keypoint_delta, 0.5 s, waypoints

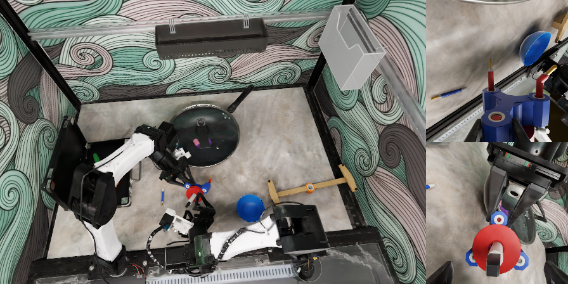R -83 811 251, -19 33 93, 49 -79 38, 85. L -106 835 337, 59 72 -37, 79 -61 9, 26. Camera 968, -2 86 52, 100 3 0

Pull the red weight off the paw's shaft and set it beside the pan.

R496506497511497509517486500 L500496501481516499521485504
